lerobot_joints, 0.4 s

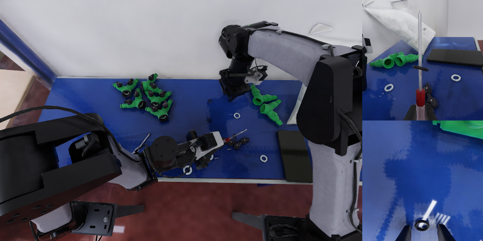R joints 22 136 113 -67 0 90, 422 -133 15, 0 0 -100, -93 -38 0, 30. L joints -58 117 31 80 8 8, 219 -89 78, 38 -91 -13, -92 -37 -13, 10. Camera 58 0 549, 43 6 -90, 7 -100 -4
{"right_j1.pos": 22.5, "right_j2.pos": 135.6, "right_j3.pos": 112.9, "right_j4.pos": -66.9, "right_j5.pos": 0.4, "right_j6.pos": 89.8, "right_grip.pos": 33, "left_j1.pos": -58.5, "left_j2.pos": 117.4, "left_j3.pos": 31.0, "left_j4.pos": 79.9, "left_j5.pos": 8.4, "left_j6.pos": 7.9, "left_grip.pos": 11}

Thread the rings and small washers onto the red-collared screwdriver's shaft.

{"right_j1.pos": 22.3, "right_j2.pos": 135.5, "right_j3.pos": 111.6, "right_j4.pos": -65.1, "right_j5.pos": 0.4, "right_j6.pos": 90.1, "right_grip.pos": 33, "left_j1.pos": -58.5, "left_j2.pos": 117.4, "left_j3.pos": 31.0, "left_j4.pos": 79.9, "left_j5.pos": 8.4, "left_j6.pos": 7.9, "left_grip.pos": 0}
